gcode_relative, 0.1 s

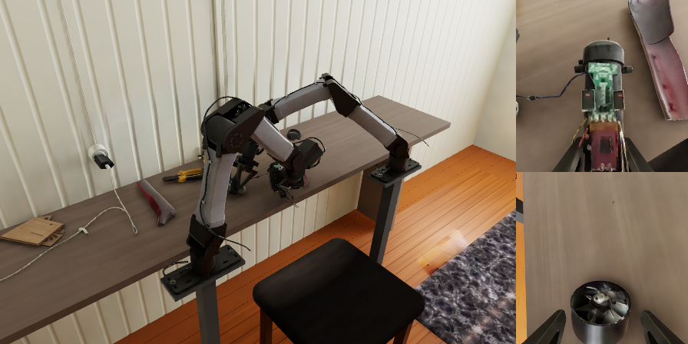R 243 131 41, -17 59 -79, 93 -18 -33, 72. L 138 22 50, 64 -30 -71, -44 -90 -2, 37. Camera -690 751 803, 67 -51 -54, -61 -80 0

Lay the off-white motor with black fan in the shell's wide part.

T1 G91 G1 X-0.6 Y0.0 Z-0.6 A-0.2 B0.1 C-0.2 S71.5
T2 G91 G1 X0.0 Y0.0 Z0.0 A0.0 B0.0 C0.0 S0.0
